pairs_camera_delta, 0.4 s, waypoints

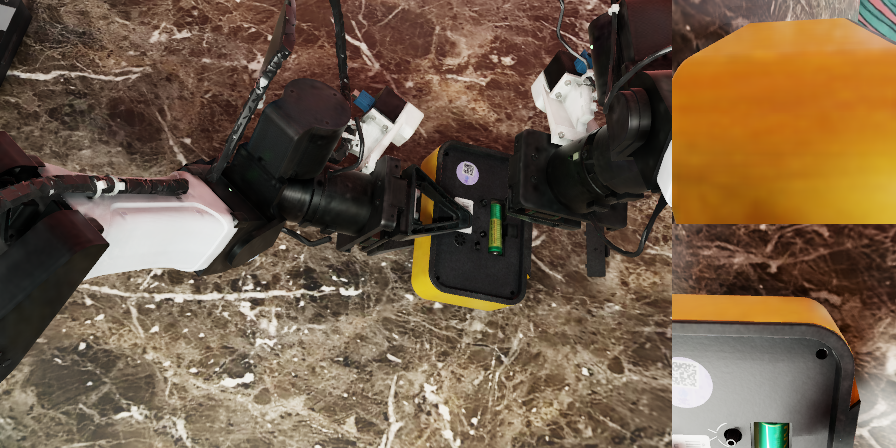R 163 -18 723, -35 21 92, 93 19 31, 0. L 102 1 744, 92 20 33, 37 -24 -89, 40. Camera 754, 0 -31 -95

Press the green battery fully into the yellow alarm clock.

R: position x=-2 y=+4 z=+9 rotation rx=-0.4 ry=+0.7 rz=+0.2 | L: position x=+0 y=+2 z=+3 rotation rx=-1.1 ry=-0.9 rz=-0.1 grip=-15
